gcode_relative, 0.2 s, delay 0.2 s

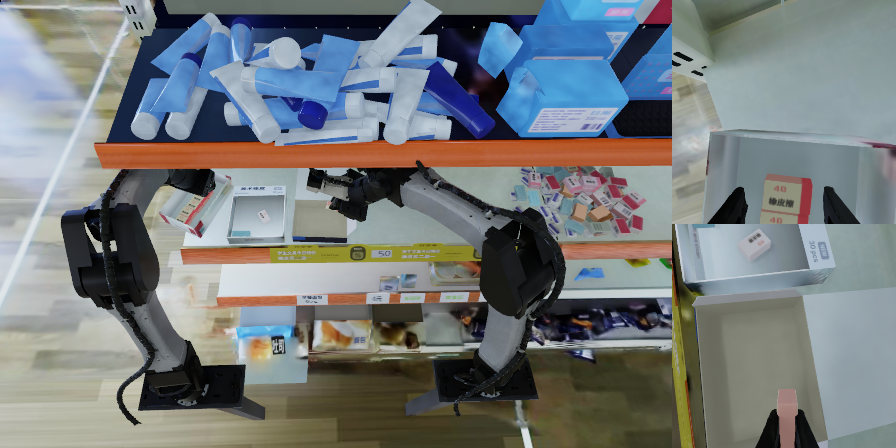R 365 4 78, 25 53 -81, 97 -20 16, 11. L 455 327 42, 42 -11 -90, -34 -94 -5, 49. Camera -111 25 824, 49 -3 -87, -3 -100 1

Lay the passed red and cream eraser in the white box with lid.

T1 G91 G1 X5.2 Y2.9 Z-9.8 A-3.2 B2.4 C1.5 S0.0
T2 G91 G1 X-0.4 Y0.0 Z-4.4 A0.1 B0.4 C-0.4 S48.5
